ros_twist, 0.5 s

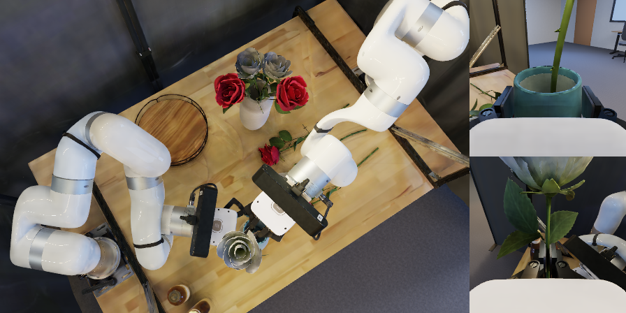R -211 171 348, -19 94 -28, 97 22 9, 4. L -204 123 183, -65 -76 -3, -76 65 0, 78. Camera -252 230 1258, 23 -15 -96, -55 -84 0

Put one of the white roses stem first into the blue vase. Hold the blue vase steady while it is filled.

right_twist: {linear: {x: 0.003, y: 0.005, z: -0.060}, angular: {x: -0.11, y: 0.01, z: 0.02}}
right_gripper: {position: 0.000}
left_twist: {linear: {x: 0.000, y: 0.000, z: 0.000}, angular: {x: 0.00, y: 0.00, z: 0.00}}
left_gripper: {position: 0.066}
